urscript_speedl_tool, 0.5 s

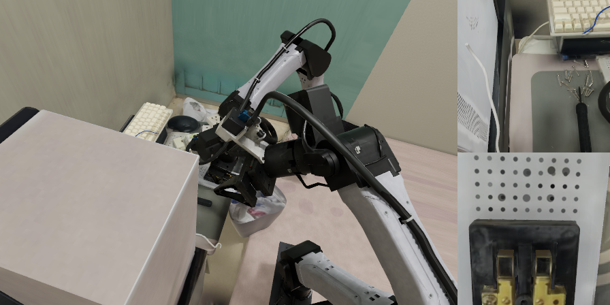R -14 676 558, -18 97 13, 34 -6 94, 77. L 3 407 338, -80 54 25, 29 -1 96, 92. Camera 722, 1 73 69, 100 -1 0

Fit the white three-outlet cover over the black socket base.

speedl(in_tool([0.057, 0.123, -0.058, -0.08, -0.04, 0.38]), a=5) # right
rq_move(41) # right
speedl(in_tool([0.000, 0.000, 0.000, 0.00, 0.00, 0.00]), a=5) # left
rq_move(0) # left
